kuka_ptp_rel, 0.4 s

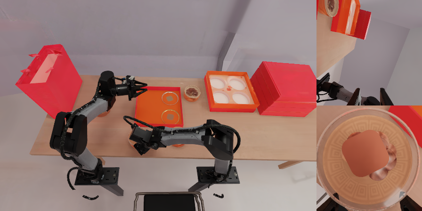R joints 73 108 72 -34 13 27, 157 76 52, 32 25 -91, 68 -73 4, 80. L joints -13 93 58 26 65 -98, 364 69 269, 19 -98 -6, 28 -1 96, 27. Camera -177 27 909, 56 -3 -83, -1 -100 3

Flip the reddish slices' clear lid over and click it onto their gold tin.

R: PTP_REL {A1 -0.26, A2 0.96, A3 0.11, A4 -0.82, A5 -1.08, A6 0.11}
R: GRIP(74.6)
L: GRIP(28.2)
